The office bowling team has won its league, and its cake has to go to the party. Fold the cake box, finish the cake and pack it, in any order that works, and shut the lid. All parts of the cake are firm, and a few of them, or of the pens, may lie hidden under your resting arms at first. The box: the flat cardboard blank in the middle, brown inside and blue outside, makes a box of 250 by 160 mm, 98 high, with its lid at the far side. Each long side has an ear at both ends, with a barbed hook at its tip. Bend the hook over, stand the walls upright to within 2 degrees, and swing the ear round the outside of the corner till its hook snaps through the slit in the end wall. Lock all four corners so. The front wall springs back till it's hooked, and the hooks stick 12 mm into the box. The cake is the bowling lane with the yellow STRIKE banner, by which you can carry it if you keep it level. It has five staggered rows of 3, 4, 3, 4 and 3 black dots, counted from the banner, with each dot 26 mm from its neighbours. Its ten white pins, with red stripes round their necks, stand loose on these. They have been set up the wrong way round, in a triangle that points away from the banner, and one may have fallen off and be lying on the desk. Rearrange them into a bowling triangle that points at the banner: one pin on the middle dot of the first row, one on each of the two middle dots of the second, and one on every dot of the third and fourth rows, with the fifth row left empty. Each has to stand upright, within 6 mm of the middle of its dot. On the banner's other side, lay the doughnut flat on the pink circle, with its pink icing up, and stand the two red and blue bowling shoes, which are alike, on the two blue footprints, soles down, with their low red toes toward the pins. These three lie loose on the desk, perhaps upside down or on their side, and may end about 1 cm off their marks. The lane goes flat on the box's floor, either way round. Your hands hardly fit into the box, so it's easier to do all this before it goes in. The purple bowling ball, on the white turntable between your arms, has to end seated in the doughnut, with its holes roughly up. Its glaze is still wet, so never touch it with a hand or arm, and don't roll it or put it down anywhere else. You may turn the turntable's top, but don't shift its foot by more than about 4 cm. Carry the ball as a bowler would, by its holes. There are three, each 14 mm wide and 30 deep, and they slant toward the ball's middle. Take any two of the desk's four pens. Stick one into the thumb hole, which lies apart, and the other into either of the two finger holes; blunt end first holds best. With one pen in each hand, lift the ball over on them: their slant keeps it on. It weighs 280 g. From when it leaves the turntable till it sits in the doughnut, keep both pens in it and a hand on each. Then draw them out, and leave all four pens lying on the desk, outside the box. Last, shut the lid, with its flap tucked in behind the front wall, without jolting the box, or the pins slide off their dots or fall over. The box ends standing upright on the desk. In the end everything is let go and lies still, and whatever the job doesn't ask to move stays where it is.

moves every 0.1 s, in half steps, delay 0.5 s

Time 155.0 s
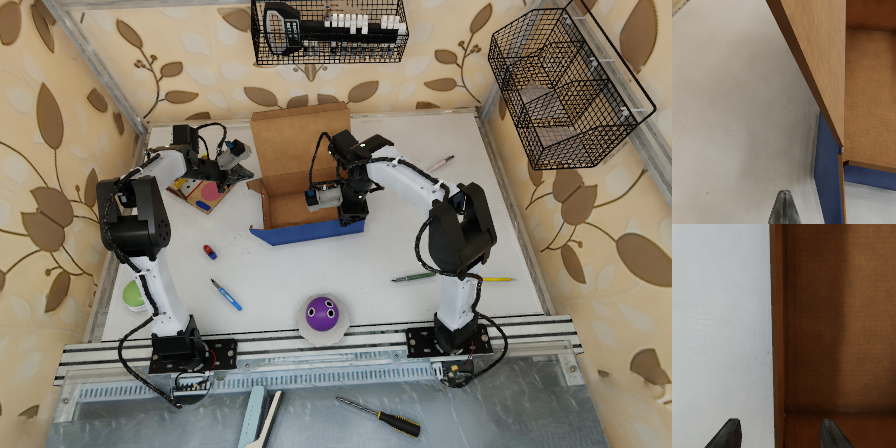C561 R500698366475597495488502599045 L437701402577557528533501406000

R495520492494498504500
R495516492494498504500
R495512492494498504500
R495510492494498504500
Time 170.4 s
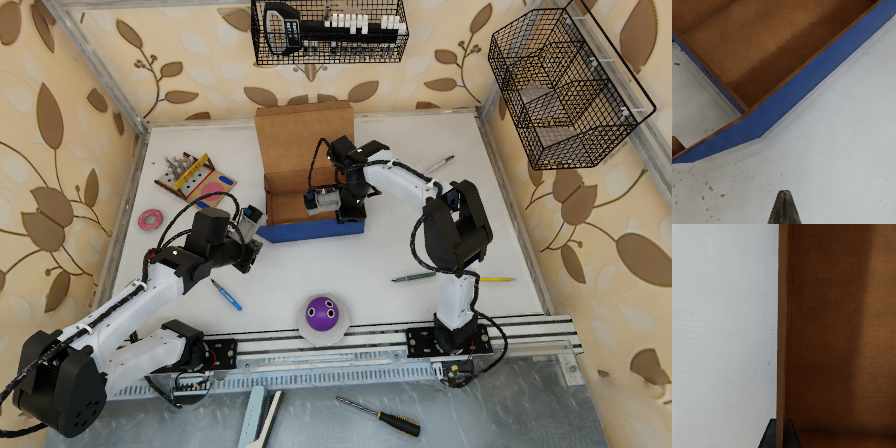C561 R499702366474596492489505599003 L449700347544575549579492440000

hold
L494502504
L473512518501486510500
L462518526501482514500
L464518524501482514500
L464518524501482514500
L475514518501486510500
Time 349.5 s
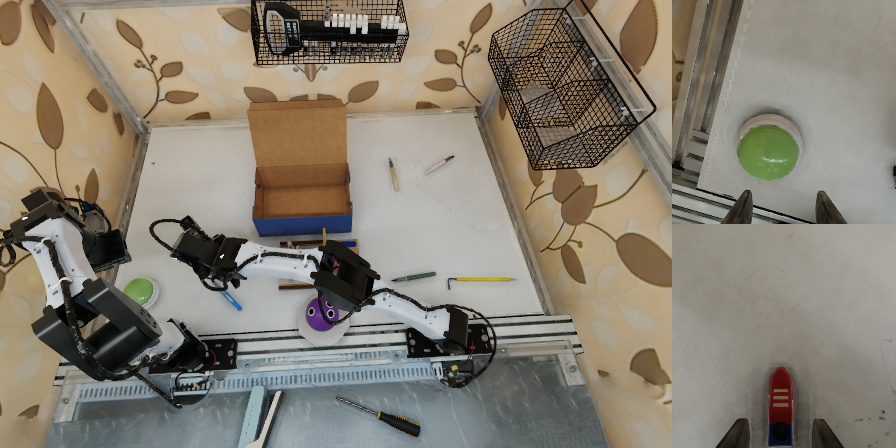C561 R411712350455573551576501565036 L372688331493599516592500540038

R496490502
R496488502
R498488502
R496488502
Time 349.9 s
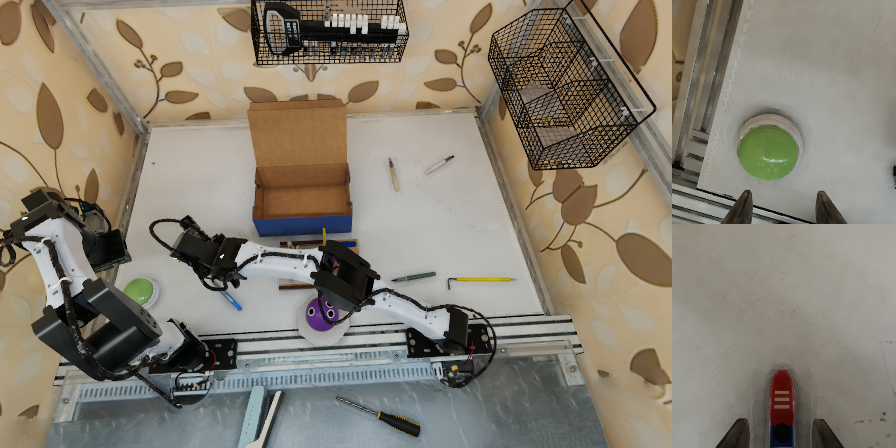C561 R411712350454572552576501565036 L372688331493599516592500540038

R496488502
R496490502
R496488502
R496502502
R496512502502496502500
R496518502
R498526500
R498524498
R496524498
R498526498
R498526498
R500528498
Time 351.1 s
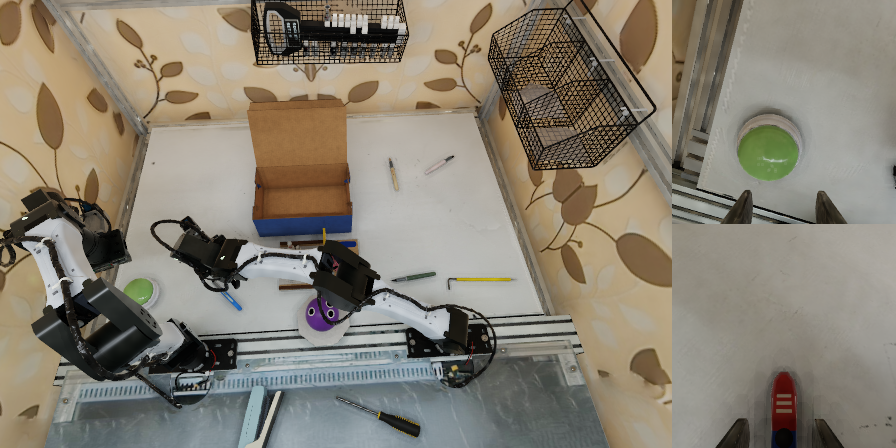C561 R410713350453572552575502566036 L372688331493599516592500540038

R500522498
R500518498
R500512498
R500510498
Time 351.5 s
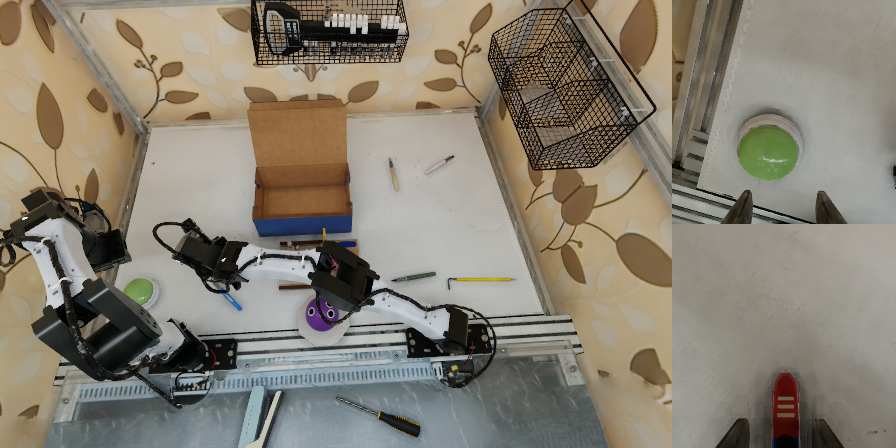C561 R410715351453571552575502566036 L372688331493599516592500540038

R502510496
R502510496
R502510496
R502506498
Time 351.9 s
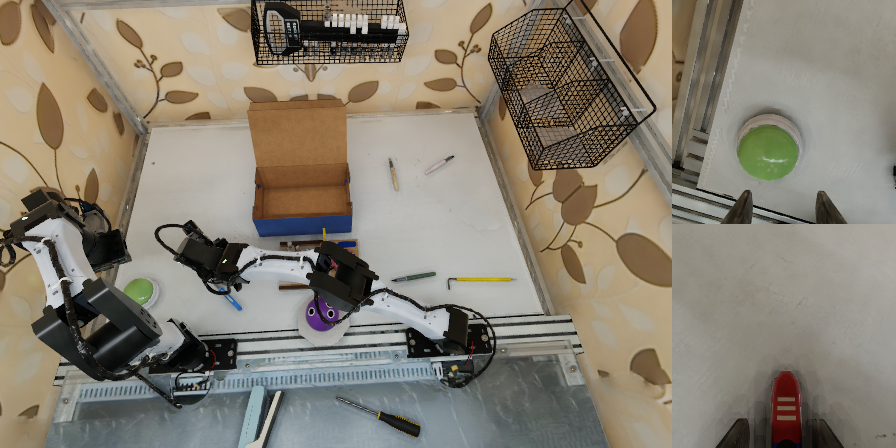C561 R410718351453571552575502566036 L372688331493599516592500540038

R502506498
R502506498
R502506498
R502506496
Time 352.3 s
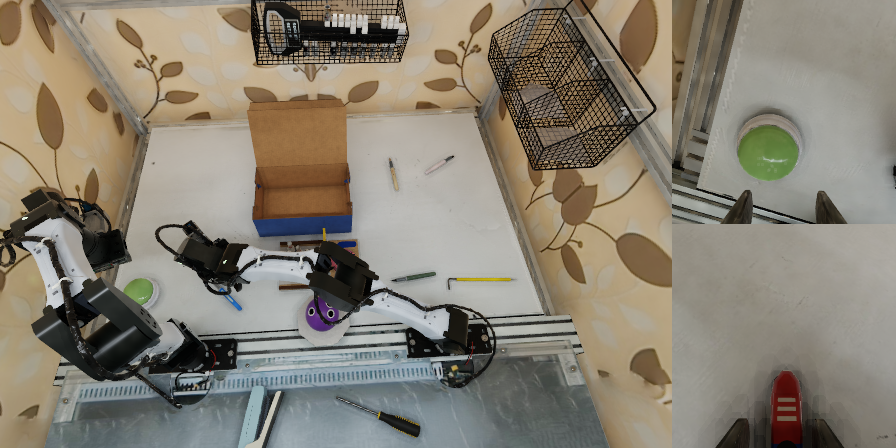C561 R410718351453571552575502566036 L372688331493599516592500540038

R500506496
R500504496
hold
R500502498498498500474
R500502498498498500474
R500500498498498500486
R498502496498498500495
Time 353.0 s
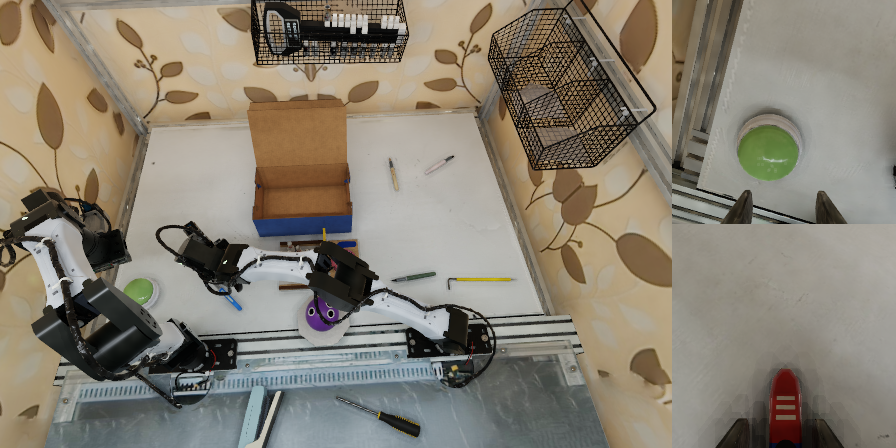C561 R410719350453571552575502566036 L372688331493599516592500540038

R498500496498498500495
R498502496498498500495
R500500496498498500505
R500500498
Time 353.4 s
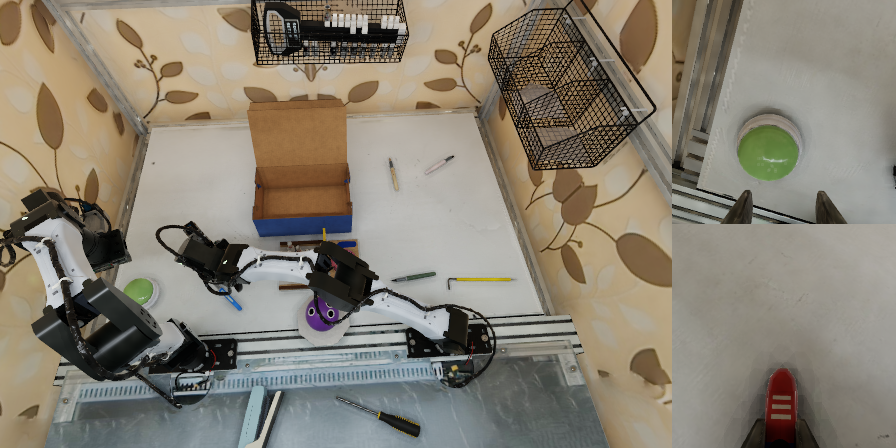C561 R410719350453571552575502566017 L372688331493599516592500540038

R500502496
R498502496
R498500496
hold
R506472498498496500500
R510444497
R546416499500484500500
R582388501500474500500
R610366505500466502500
R561370512501474514500
R551366509503470520500
R548396499503468518500
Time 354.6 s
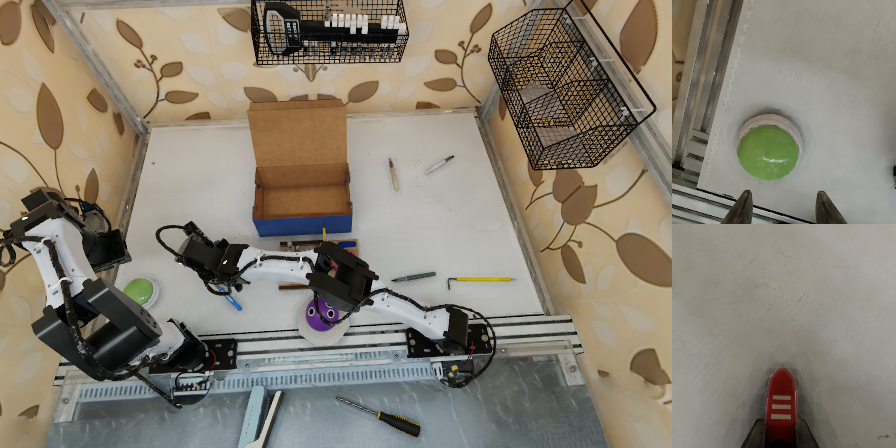C561 R411719350453572552575501567017 L372688331493599516592500540038

R571424487501464510500
R569420491501466512500
R542424497503474514500
R544428499503474516500
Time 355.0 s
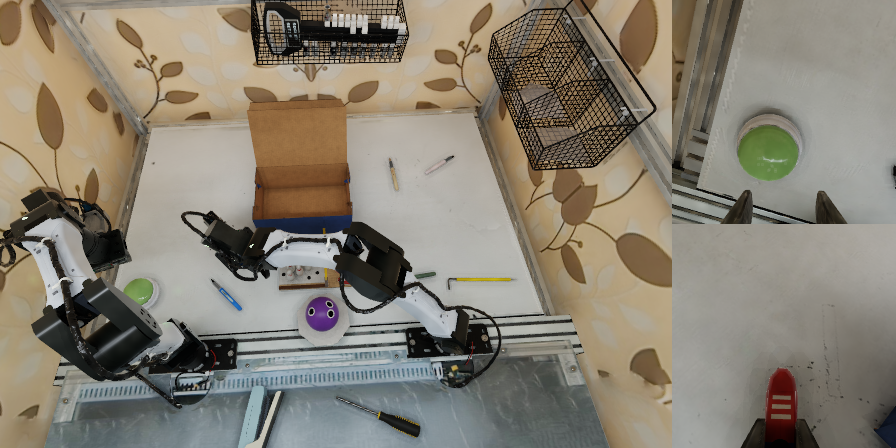C561 R428708353453575546568498573017 L372688331493599516592500540038

R550440495503472514500
R571450493501470512500
R551448493503474512500
R550446497505474514500
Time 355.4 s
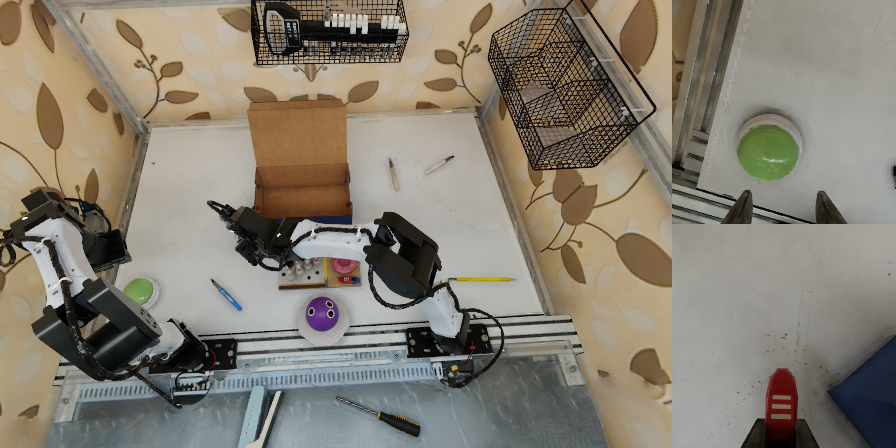C561 R440702353448576539558499581017 L372688331493599516592500540038

R553450493505472514500
R569458489503468512500
R551458489503474512500
R551456493503474514500
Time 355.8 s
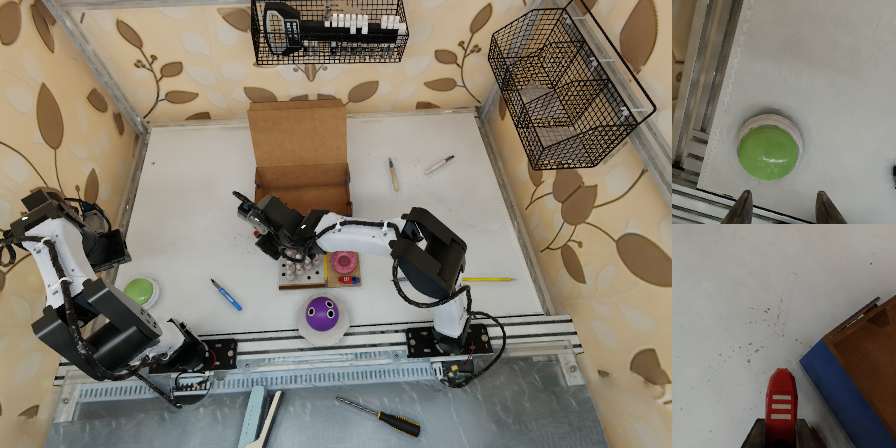C561 R452700355445576534551499586017 L372688331493599516592500540038

R557460490503470514500
R573468485501468512500
R555466486501472510500
R555466484501470510500
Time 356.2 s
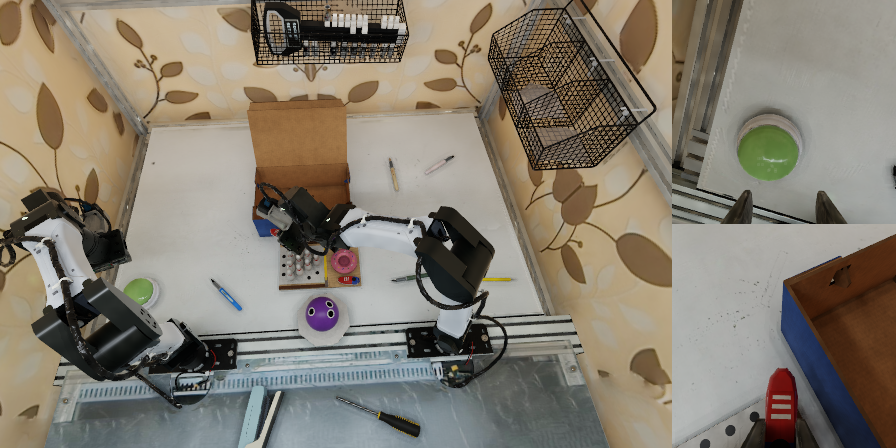C561 R463699356442576529544499590017 L372688331493599516592500540038

R562472478499468508500
R580480473498466506500
R564480476498472506500
R562482472498468506500
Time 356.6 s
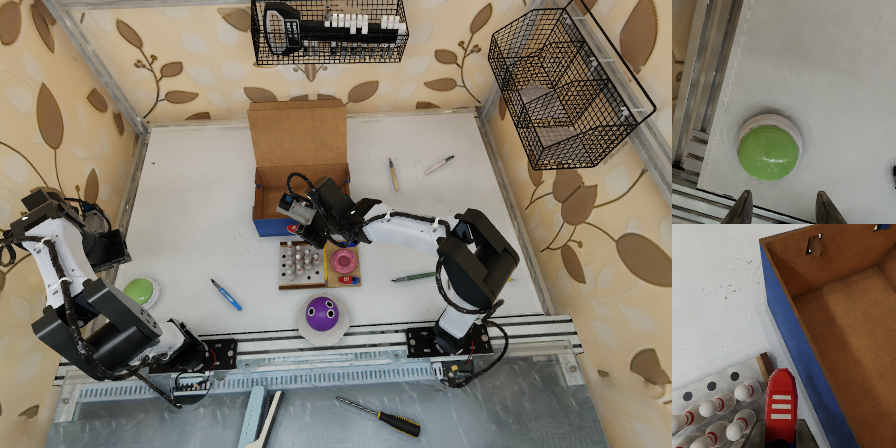C561 R474698359438574525537500593017 L372688331493599516592500540038

R564488468498466506500
R578494467496464506500
R564490468495470508500
R549508463495466508500
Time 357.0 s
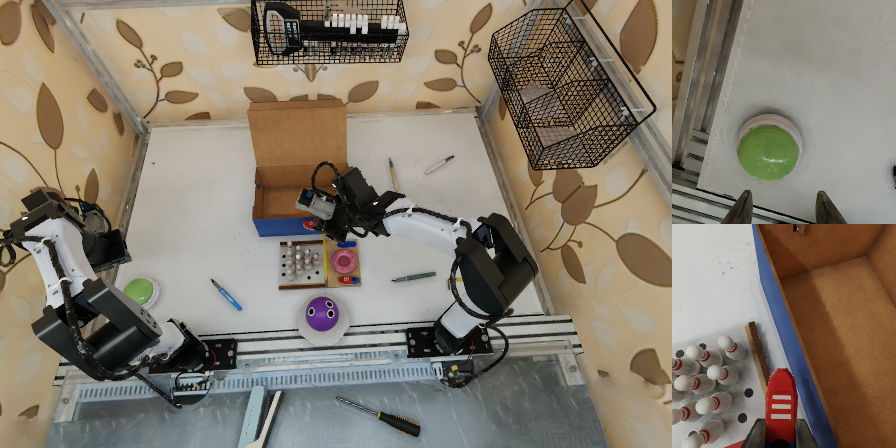C561 R485696361436574521529499596017 L372688331493599516592500540038

R535524458495462508500
R531534458493464508500
R526538464491468507500
R514536463491476507500
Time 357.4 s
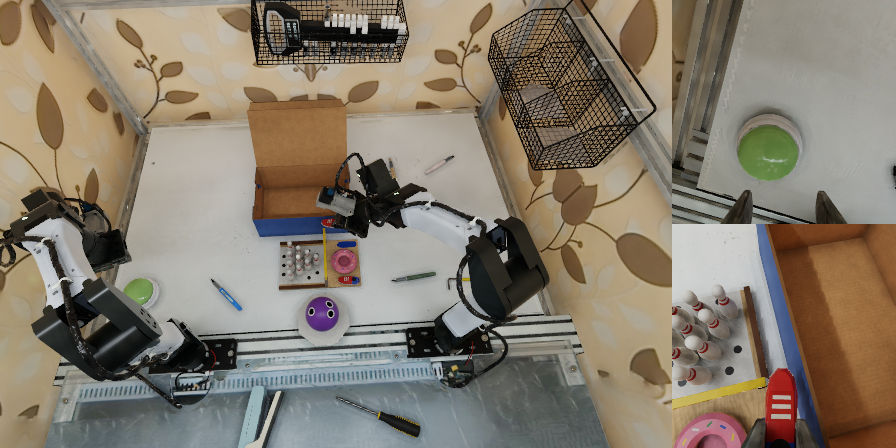C561 R497697363435574515521498598017 L372688331493599516592500540038

R502528464491480509500
R494522466491486509500
R492516473491488511500
R491512477491492511500
